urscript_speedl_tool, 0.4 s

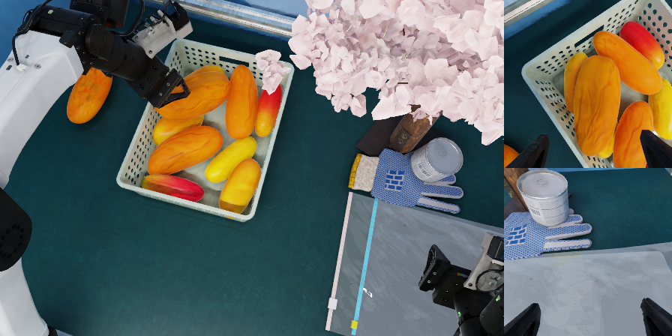R 365 703 102, 24 59 77, 95 1 -31, 92. L -153 612 417, 40 86 31, 65 -3 -76, 88. Camera 762, 0 93 36, 100 0 0

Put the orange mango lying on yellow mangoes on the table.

speedl(in_tool([0.000, 0.000, 0.000, 0.00, 0.00, 0.00]), a=5) # right
rq_move(0) # right
speedl(in_tool([0.015, 0.025, 0.016, -0.02, 0.00, 0.05]), a=5) # left
rq_move(9) # left
